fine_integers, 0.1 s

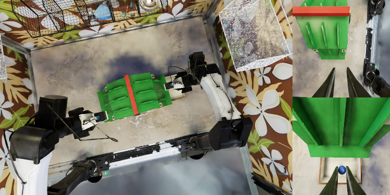R 336 -239 101, -1 52 -86, 100 7 3, 17. L 252 137 283, 3 -42 -90, -100 -6 -1, 27. Camera 248 -70 867, 8 -2 -100, -21 -98 0
33627,-23942,10106,-18441,-19927,-5504,1673,25232,13698,28284,20406,-19303,4650,2745

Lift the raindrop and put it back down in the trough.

32214,-20770,15786,-18488,-19494,-5358,1088,25209,13683,28287,20396,-19294,4634,2808
